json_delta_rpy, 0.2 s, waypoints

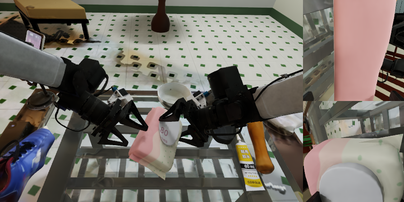R 294 -83 64, 24 74 -63, -22 -59 -78, 81. L 258 23 83, -23 -79 -57, -10 -56 82, 94. Camera -34 -2 480, 72 -5 -69, -4 -100 3

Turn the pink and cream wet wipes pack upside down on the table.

{"right": {"position": {"x": -5.8, "y": 0.6, "z": -4.1}, "rotation": {"roll": 1.4, "pitch": -0.6, "yaw": 1.5}, "grip": 0.81}, "left": {"position": {"x": 16.9, "y": 2.8, "z": 12.9}, "rotation": {"roll": -0.2, "pitch": -4.5, "yaw": 1.0}, "grip": 1.00}}
